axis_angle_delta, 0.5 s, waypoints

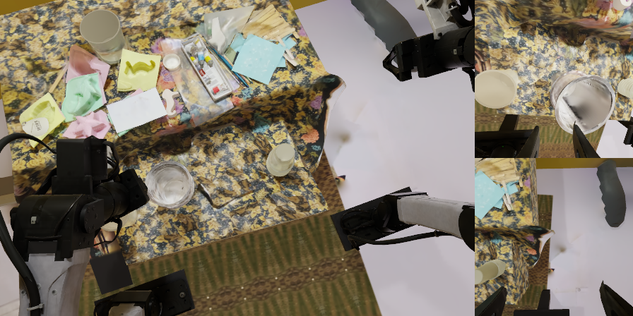R 278 -357 324, 48 0 -88, -2 -100 -1, 92. L 226 215 225, 24 -18 -95, 12 -97 21, 32. Camera 68 59 848, 24 -9 -97, -33 -94 0

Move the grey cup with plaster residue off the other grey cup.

left position: -0.4 -1.0 -0.4; rotation: -0.30 -0.91 0.28 1.5; gripper: 3.2
